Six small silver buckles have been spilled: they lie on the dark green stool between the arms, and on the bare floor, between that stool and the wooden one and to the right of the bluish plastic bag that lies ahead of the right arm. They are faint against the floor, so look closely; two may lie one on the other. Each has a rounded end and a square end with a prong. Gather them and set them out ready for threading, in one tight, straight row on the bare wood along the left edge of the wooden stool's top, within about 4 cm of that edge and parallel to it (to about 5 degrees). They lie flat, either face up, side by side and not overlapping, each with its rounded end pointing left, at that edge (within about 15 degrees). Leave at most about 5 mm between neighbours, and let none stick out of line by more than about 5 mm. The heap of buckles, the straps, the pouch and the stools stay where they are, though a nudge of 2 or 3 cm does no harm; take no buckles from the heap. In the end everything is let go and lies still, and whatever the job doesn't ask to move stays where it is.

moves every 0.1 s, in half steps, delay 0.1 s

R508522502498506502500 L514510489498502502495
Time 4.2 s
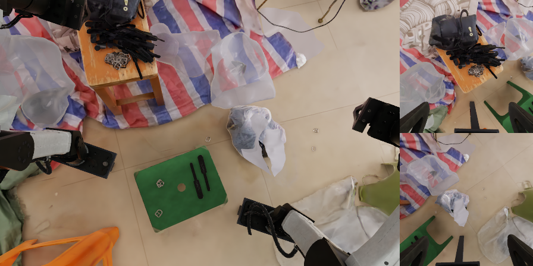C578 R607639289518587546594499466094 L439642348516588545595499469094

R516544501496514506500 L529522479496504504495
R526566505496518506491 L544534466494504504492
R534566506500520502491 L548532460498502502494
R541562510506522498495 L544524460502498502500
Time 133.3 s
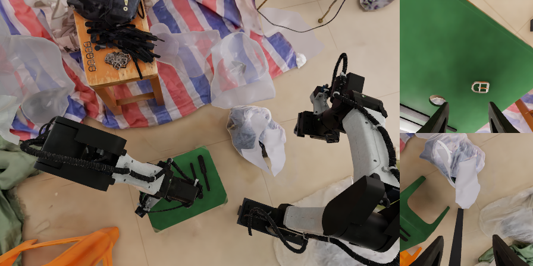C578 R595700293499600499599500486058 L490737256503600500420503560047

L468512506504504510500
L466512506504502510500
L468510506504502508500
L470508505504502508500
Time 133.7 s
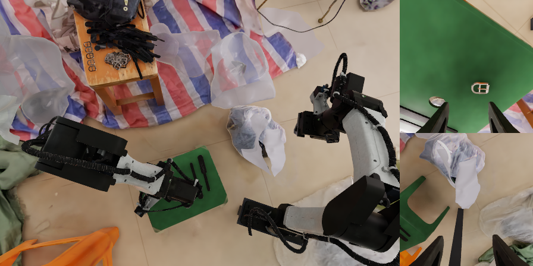C578 R595700293499600499599500486058 L490737256502600500421502561047

L480506505502502506500
L490502502
L492500504
L494500504
L494500502
L496500502
L496500502
L496500502
L496500502
hold
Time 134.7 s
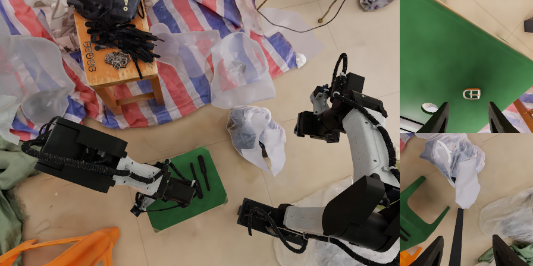C578 R595700293499600499599500486058 L487738256500600501422499562047

hold
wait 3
L498506500
L496512498
L496510498
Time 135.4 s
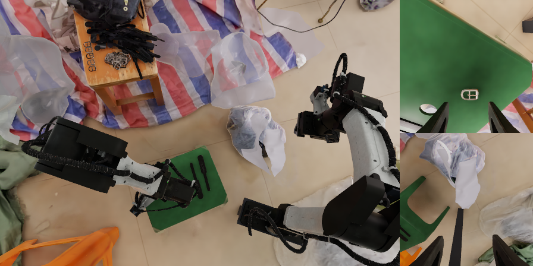C578 R595700293499600499599500486058 L486738256499600501422498562047

L502512498
L510512494
L512514493498500494500
L514514493498500492500
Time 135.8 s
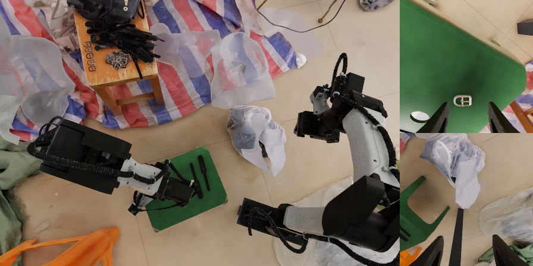C578 R595700293499600499599500486058 L484740257496600502422495562047

L516510491498500492500
L518508491498500490500
L518504491498500490500
L518502491498500490500
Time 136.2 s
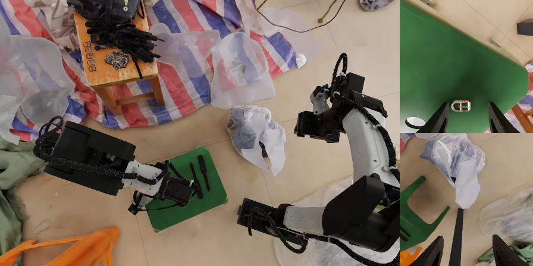C578 R595700293499600499599500486058 L484742257495600503422495562047

L516502491498500492500
L516502491498500492500
L514502493498498494500
L510500496
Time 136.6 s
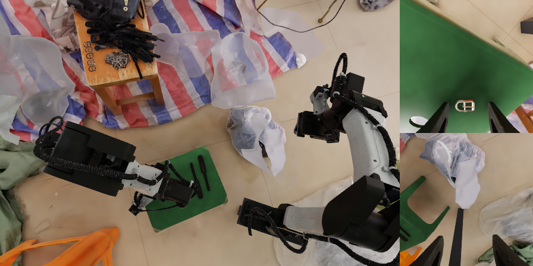C578 R595700293499600499599500486058 L485742257498600502422497563047

L504500498
hold
hold
hold
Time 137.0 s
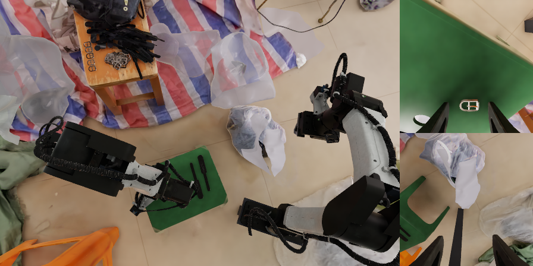C578 R595700293499600499599500486058 L486742256499600501422498563047

hold
L498502500
L498504500
L498504500500500500460
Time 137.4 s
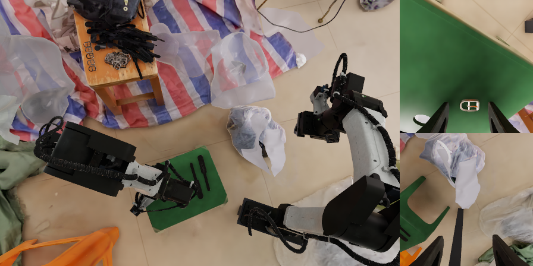C578 R595700293499600499599500486058 L486742256499600501422499562047

L500504500500500500460
L500502500500500500473
L500502500500500500478
L500502500500500500478
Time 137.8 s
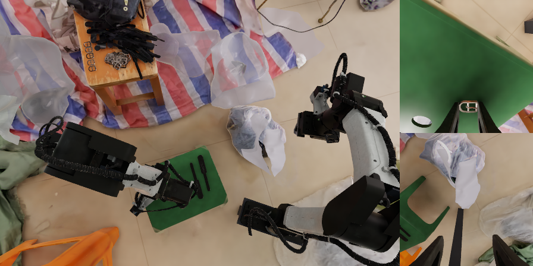C578 R595700293499600499599500486058 L486742256499600502422498562022

L502502500500500500478
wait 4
L500478500
L500456500
L500458500500454500490
L502460500500408500490
L504470498500368498490
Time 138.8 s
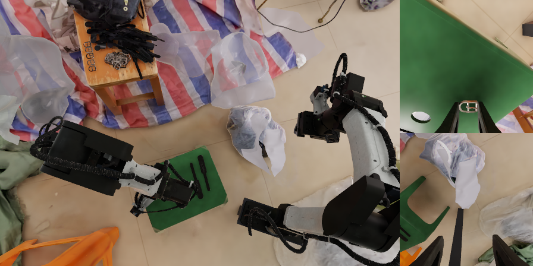C578 R595700293499600499599500486058 L485741256499600502419498559022

L504474498500348498490
L508474498500338498490
L508474498500334496490
L510474498500332496490
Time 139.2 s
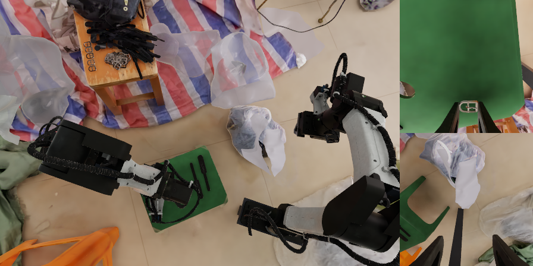C578 R595700293499600499599500486058 L485740257497600502401498488022

L512474495500330496490
L512466503500364496490
L513458511498398496490
L515448529498424494490
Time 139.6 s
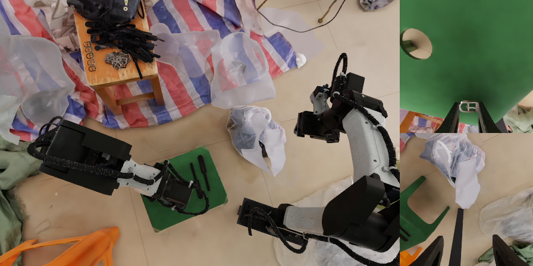C578 R595700293499600499599500486058 L484740257496600502430499428022

L518440543498436494490
L511438562498440494490
L501440572498442498490
L494442580500444500490
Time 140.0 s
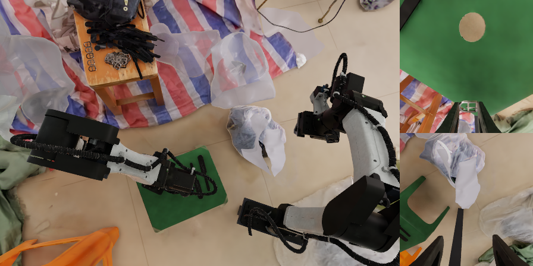C578 R595700293499600499599500486058 L486734264499600501463501407022

L484444583500444502490
L476446581498446502490
L474446581498446502490
L470448582498448502490
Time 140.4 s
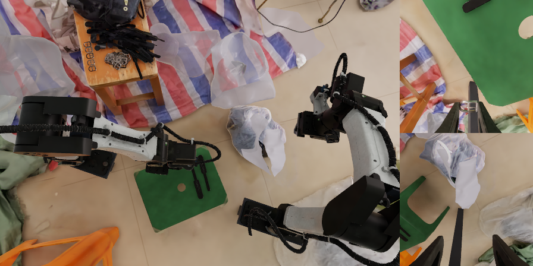C578 R595700293499600499599500486058 L486728277500600501492501400022

L466450578498448502490
L464448576498448502490
L464446576500448500490
L464446576500448500490
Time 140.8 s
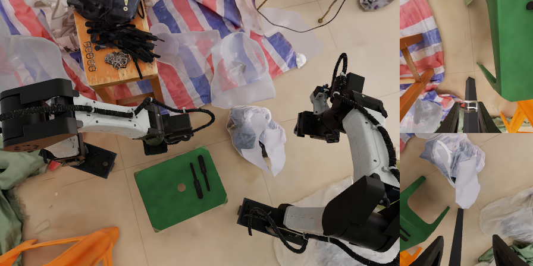C578 R595700293499600499599500486058 L482724289498600501517501401022

L464446576500448498490
L464446576500448496490
L463444574502448494490
L459444572502448494490
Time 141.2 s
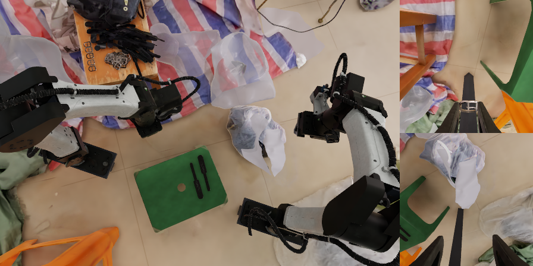C578 R595700293499600499599500486058 L474719303496600499548501412022

L457446570502448496490
L451450568502448496490
L447452567502450496490
L441452561504450496490
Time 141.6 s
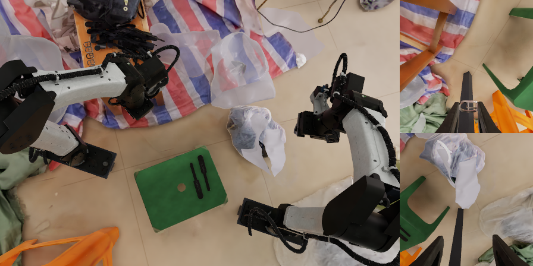C578 R595700293499600499599500486058 L466715314497600498571501430022

L439452561504450496490
L437456557504450496490
L433460555504448496490
L430464549506448496490
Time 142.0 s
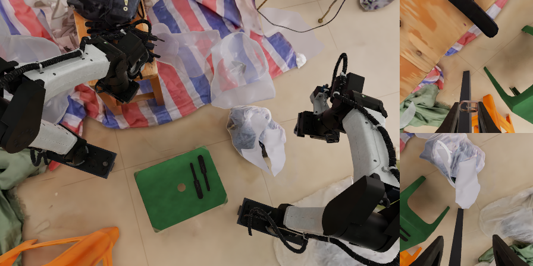C578 R595700293499600499599500486058 L456713323497600497588501452022

L428466547506450496490
L432470543506450496490
L440472541506452496490
L459474530506466498490
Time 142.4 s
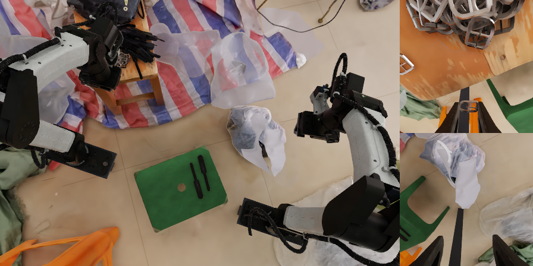C578 R595700293499600499599500486058 L443712330498600497598501479022

L467480526504468498490
L471484523504468498490
L469488523504466498490
L481484521504476498490
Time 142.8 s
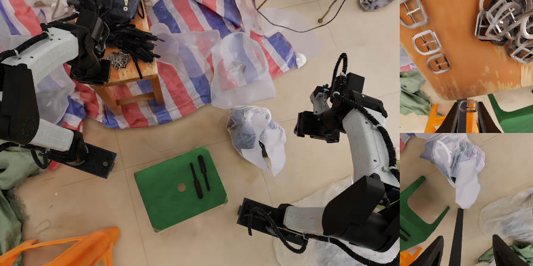C578 R595700293499600499599500486058 L437712332498600497600501496022

L485486523506480498490
L487486527508482498490
L485488527508480498490
L485488531508480498490
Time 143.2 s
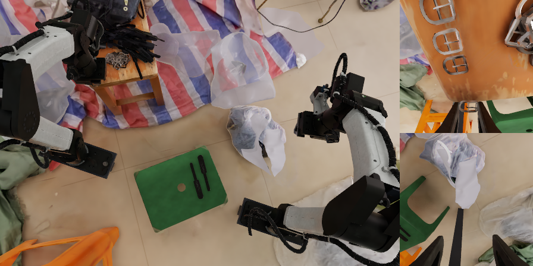C578 R595700293499600499599500486058 L435713332498600495600502506022

L490490535510476498490
L492492536510472498490
L496490536512476497490
L498488532512482497490
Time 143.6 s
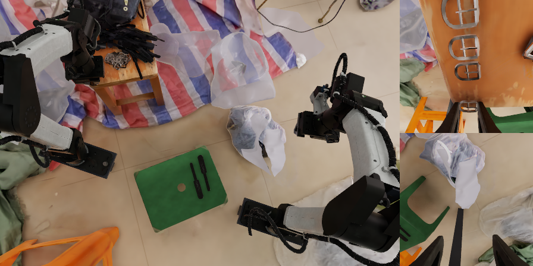C578 R595700293499600499599500486058 L433714334498600494599502515022

L497488528510488498490
L497488526510492498490
L497488526510494498490
L497488526510494498490
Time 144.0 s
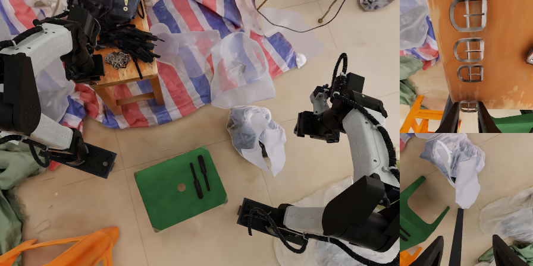C578 R595700293499600499599500486058 L433714334499600494598502520022

L499488522508496498490
L501490516506498498490
L500492506
L500496500
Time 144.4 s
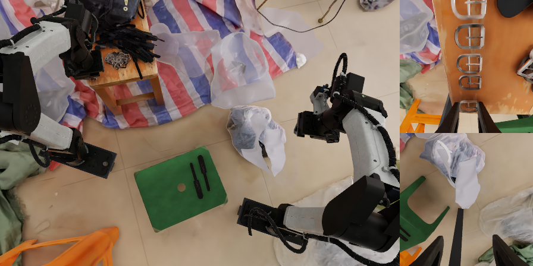C578 R595700293499600499599500486058 L433713337499600498598501522022

hold
hold
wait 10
L500500502
L500502506500498500490
